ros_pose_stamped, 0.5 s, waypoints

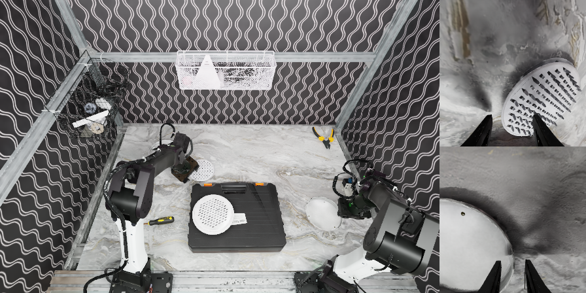R 240 -437 28, 15 0 -99, -9 -100 -1, 29. L 419 171 32, 25 -25 -94, 68 -64 35, 49. Camera -123 48 879, 64 0 -77, 0 -100 0
right_pose: {position: {x: 0.2399, y: -0.4372, z: 0.0278}, orientation: {x: -0.996, y: 0.046, z: -0.076, w: 0.002}}
right_gripper: {position: 0.0286}
left_pose: {position: {x: 0.4189, y: 0.1712, z: 0.0321}, orientation: {x: 0.904, y: 0.389, z: 0.065, w: 0.165}}
left_gripper: {position: 0.0488}

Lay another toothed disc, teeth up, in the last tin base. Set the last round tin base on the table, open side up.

right_pose: {position: {x: 0.2394, y: -0.4372, z: 0.0132}, orientation: {x: -0.996, y: 0.046, z: -0.080, w: -0.002}}
right_gripper: {position: 0.0240}
left_pose: {position: {x: 0.4225, y: 0.1706, z: 0.0212}, orientation: {x: 0.904, y: 0.387, z: 0.067, w: 0.168}}
left_gripper: {position: 0.0478}
